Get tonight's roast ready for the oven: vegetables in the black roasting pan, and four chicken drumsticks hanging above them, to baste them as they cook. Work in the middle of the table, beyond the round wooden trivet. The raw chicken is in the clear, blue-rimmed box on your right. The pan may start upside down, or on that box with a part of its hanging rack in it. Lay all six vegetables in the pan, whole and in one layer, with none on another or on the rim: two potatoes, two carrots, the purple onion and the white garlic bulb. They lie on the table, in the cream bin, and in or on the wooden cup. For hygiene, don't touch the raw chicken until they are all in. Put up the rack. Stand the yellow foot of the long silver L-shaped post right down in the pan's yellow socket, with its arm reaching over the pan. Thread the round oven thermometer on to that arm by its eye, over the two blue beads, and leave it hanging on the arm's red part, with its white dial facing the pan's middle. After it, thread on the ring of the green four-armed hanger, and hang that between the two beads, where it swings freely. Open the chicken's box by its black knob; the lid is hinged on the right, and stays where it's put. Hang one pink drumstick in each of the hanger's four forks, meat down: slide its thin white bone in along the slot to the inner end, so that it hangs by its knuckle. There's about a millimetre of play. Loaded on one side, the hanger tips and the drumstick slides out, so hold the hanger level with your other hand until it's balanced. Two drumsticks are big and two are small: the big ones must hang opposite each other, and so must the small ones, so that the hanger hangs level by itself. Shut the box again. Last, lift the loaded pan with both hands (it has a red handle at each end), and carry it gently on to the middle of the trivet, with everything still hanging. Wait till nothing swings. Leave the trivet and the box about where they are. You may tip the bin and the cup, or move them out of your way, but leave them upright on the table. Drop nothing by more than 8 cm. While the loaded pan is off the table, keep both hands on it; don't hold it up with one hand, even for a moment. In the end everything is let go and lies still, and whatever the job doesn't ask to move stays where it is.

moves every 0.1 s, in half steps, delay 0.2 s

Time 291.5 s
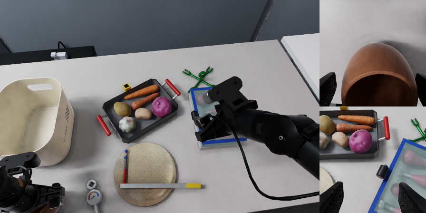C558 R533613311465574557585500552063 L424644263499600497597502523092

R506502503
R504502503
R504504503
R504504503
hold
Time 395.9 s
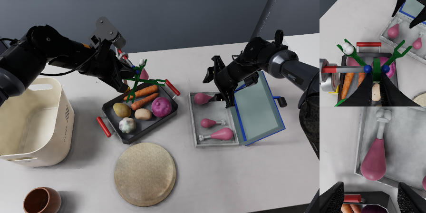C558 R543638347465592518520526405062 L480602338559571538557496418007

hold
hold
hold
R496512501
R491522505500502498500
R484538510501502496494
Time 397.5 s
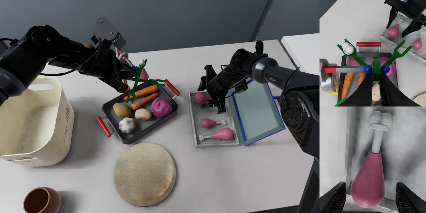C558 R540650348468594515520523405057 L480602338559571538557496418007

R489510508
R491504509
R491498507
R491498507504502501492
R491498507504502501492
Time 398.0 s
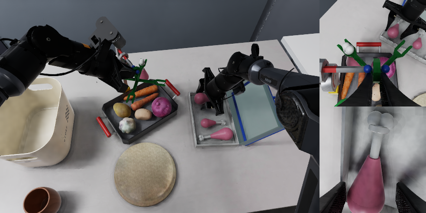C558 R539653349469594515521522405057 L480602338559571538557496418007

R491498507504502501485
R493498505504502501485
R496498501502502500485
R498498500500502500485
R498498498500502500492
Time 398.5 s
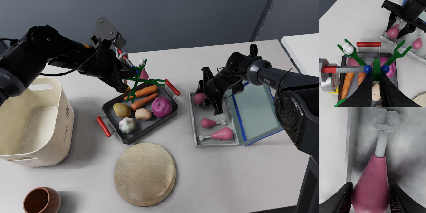C558 R538653350469593517521524405041 L480602338559571538557496418007

R500498498500500500492
R500500498500500500492
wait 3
R500482498 L500500500502498502493
R500464498
R495448495504494499490 L500500500502496502493
R491436492509486495490 L500500500501496504493
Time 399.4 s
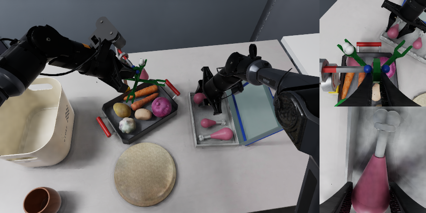C558 R538652350469593518519524405041 L480602338559571538557496418007

R483448491518474489490
R476466486525466486490
R471482479527460482490
R473486481531458481490
R474482484533458481490
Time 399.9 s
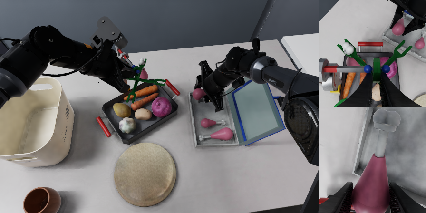C558 R534643347470593523533532411041 L481602338557572539559498419007

R474480486535458481490
R476478486535460481490
R476478486535460481490
R476476484535460481490
R477476482535458481490
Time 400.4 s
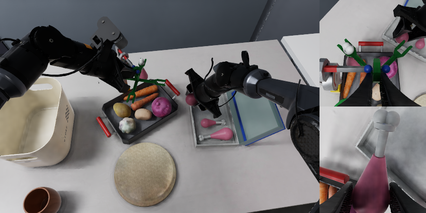C558 R529642342473590533556543429041 L481602338557572540559498419007

R477474480536458479490
R477474480536460479490
R477472480536460479490
R479472480535460481490
R479472478535460481490
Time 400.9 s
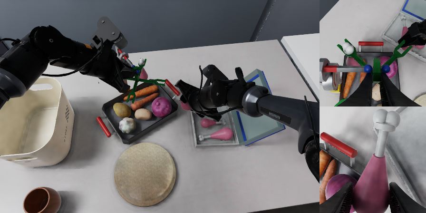C558 R524638335473585545578547459041 L481602338557572540559498419008

R479472476537460482490
R478470474537462482490
R478468474537462482490
R478466472537464484490
R478466472539462482490
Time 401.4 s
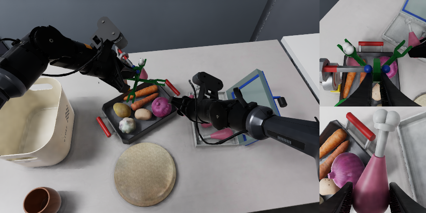C558 R521635328469578555590542491041 L481602338557572540559498419008

R480466471539462482490
R481466469540462480490
R477466464541464482490
R476466460541464482490
R467466450539472486490
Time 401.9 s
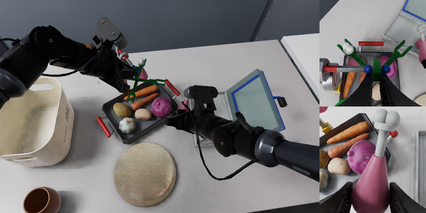C558 R517631320463568563593529523041 L481602338557572540559498419008

R458466445538478488490
R461470453532486491490
R454472460530492491490
R444472461530496493490
R445474465528500492490
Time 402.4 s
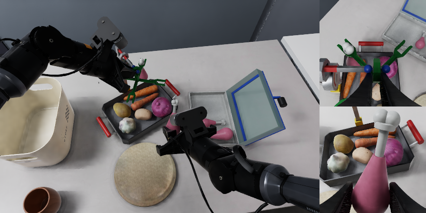C558 R510627309457558569589516542041 L481602338557572540559498419008

R437480490525506494490
R425482512523510496490
R419482525521512497490
R418484531520514499490
R417486535518516499490
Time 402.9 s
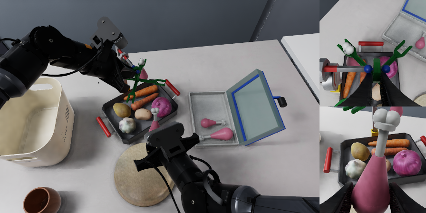C558 R497624304460549578590506543041 L481602338557572540559498419008

R415486539518516499490
R438488531514512498490
R440490531516512499490
R435492536516514499490
R422490542518518499490
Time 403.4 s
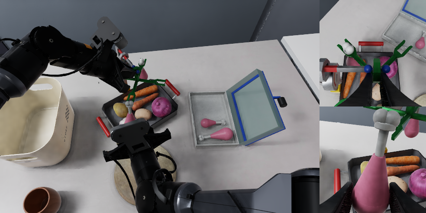C558 R482623309468541585594502534041 L481602338557572540559498419008

R430496556521520497490
R441502567523522498490
R452506571523520498490
R463506581523520496490
R470502584523520494490
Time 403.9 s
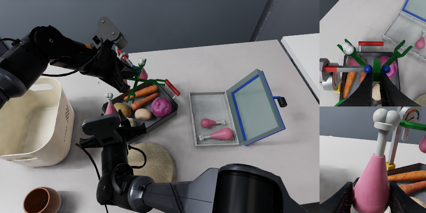C558 R467625320481530593598498521041 L481602338557572540559498419008

R475498581522518491490
R483496566517514493490
R491494555511510492490
R498492548509506491490
R501490543507504493490
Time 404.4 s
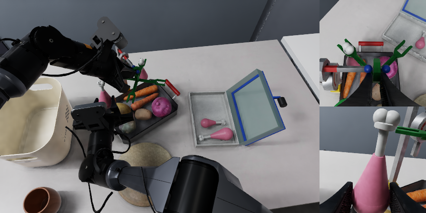C558 R462627333491520598599492510041 L481602338557572540559498419008

R502490539507504495490
R499490532507502495490
R496490526505500495490
R498492522505498497490
R500494522
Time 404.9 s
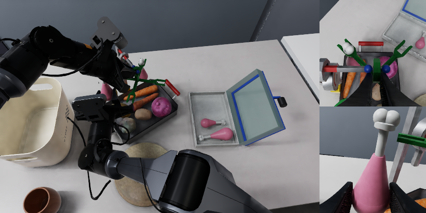C558 R462627339495518598599489507041 L480602338557572540559498419008

R502494525
R500496522
R497496516
R496496510
R495496507
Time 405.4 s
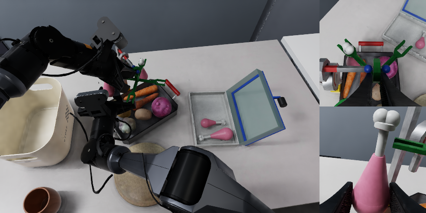C558 R464627342495518598599488507041 L480602338557572540559498419008

R493496507
R495496507
R495498505
R497496506
R497496504
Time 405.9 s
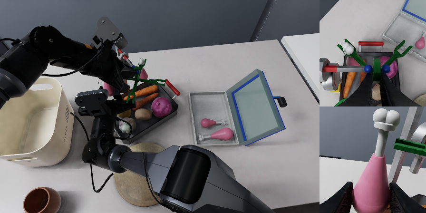C558 R463627343495517598599487508041 L480602338557572540559498419008

R498496502
hold
hold
hold
hold
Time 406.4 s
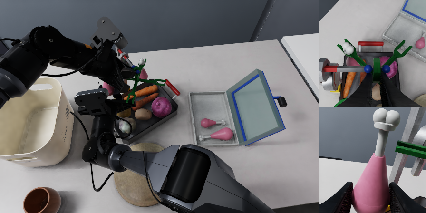C558 R463627343494517598599487508041 L480602338557572540559498419008

R500502498
R502502498
R505504497498502502490
R507506495
R509508495
R509508495
R509506495
R507504497
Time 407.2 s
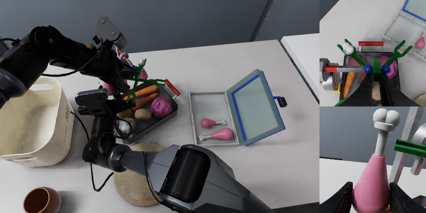C558 R463627343494517598599489508041 L480602338557572540559498419008

R507502497
R505500497
R507502497
R507500497
R509498497
R509494497
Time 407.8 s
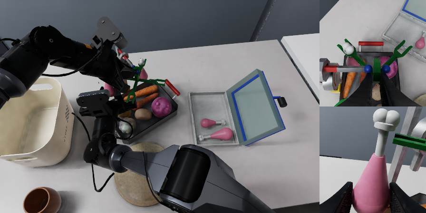C558 R464629343494518598599488508041 L480602338557572540559498419008

R509492497
R511490498
R510492500
R510492500
R508492501
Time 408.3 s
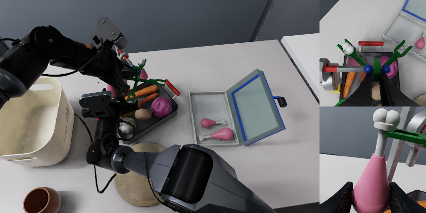C558 R466629342494519598599488508041 L481602338557572540559498419008

R508492501
R508490501
R506490501
R506492501
R506492503
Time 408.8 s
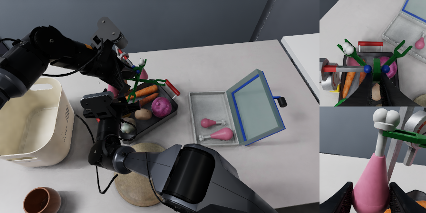C558 R466629342494518598599487508041 L481602338557572540559498419007

R504492503
R504492503
R504494501
R502496500
hold
hold
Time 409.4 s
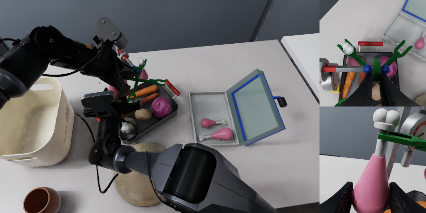C558 R467628342495518598599488508041 L481602338557572540559498419007

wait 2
R500500500
R502500498
R506502499
R508502499
R511504498
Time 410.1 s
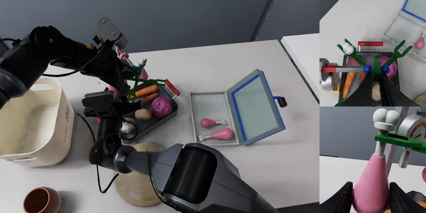C558 R468628342495518598599488507041 L481602338557572540559498419008

R511504498
R512504498
R510504500
R508506499
R506506499
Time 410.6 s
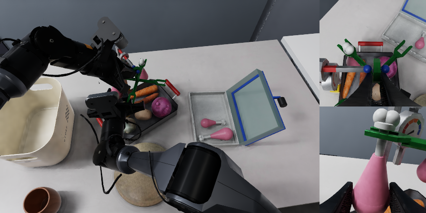C558 R470629342495518598599488507041 L481602338557572540559498419008

R506506501
R504506501
R504506501
R502506500
R502506500
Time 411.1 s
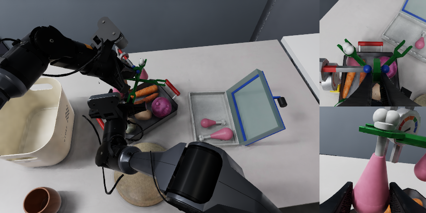C558 R471629342495517598599488507041 L481602338557572540559498419008

R502506500
R502506500
R502504500
R502504500
R502504500
R502504500
R502504500
R502504500
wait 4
R502504500
R504504501
R504504499
R502504500
R502504500498502500514
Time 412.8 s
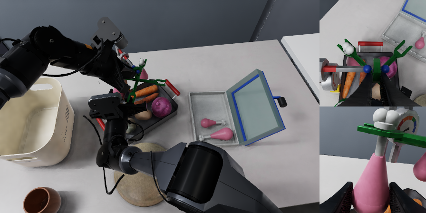C558 R471629342494517598599488508041 L481602338557572540559498419008

R500504500498502500511
R500502500498502500508
hold
hold
R496500499
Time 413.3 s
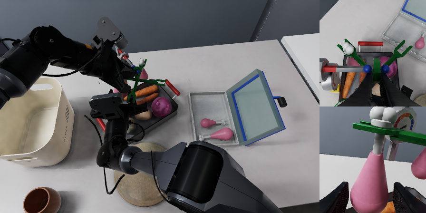C558 R472629342496518598599489506051 L481602338557572540559498419008

R496498489
R497496479
R504494460498496500500
R513492441496494497500
R533490434488484496500
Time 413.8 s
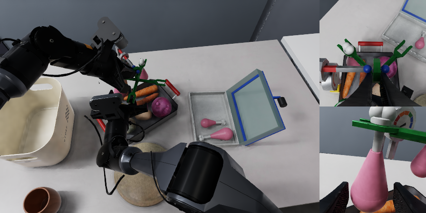C558 R472630341496519598599488506051 L481602338557572540559498419008

R551492435480476497500
R537494457484478499500
R539498462480476497500
R547500457477470494500
R540500464481476495500
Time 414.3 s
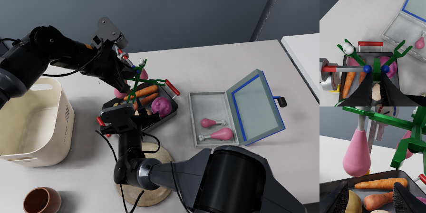C558 R480629329486529595597485519051 L481602338557572540559498419008

R538502464479472495500
R537504457475468492500
R531512456471462489500
R519516458472460487500
R502522464474458484500
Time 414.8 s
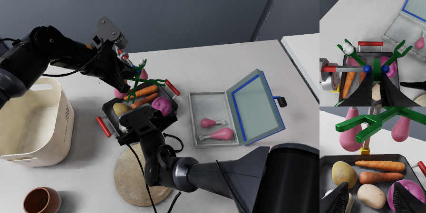C558 R489630322471545585591485539051 L481602338557572540559498419008

R491526468477456480500
R488530474478458476500
R488532476480458474500
R493528481480460472500
R499526484482460471500
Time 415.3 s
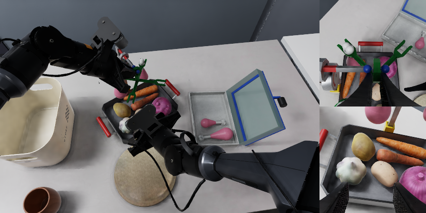C558 R490636316457565562573484567051 L481602338557572540559498419008

R510528485483460467500
R520530487483462465500
R534532487484464463500
R546534489482468459500
R560532491483472457500
